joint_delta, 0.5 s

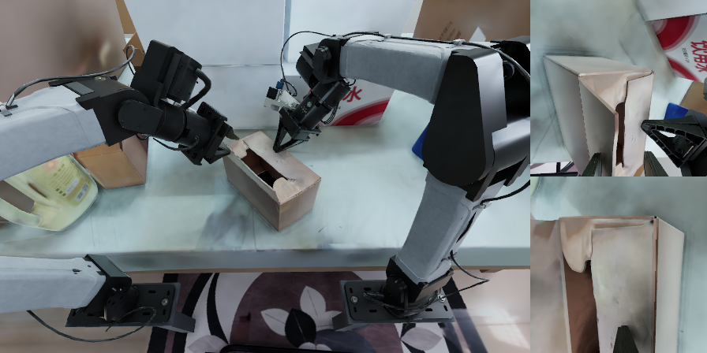R joints 22 106 89 -67 -38 -12, 301 -46 153, -16 60 -78, 53 -61 -58, 0. L joints -34 73 60 -37 9 -81, 272 59 197, 44 -50 -75, 51 -55 66, 35. Camera -87 -17 557, 60 0 -80, -1 -100 -1

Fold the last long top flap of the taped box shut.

R512502494493514501500 L472606572512480495501
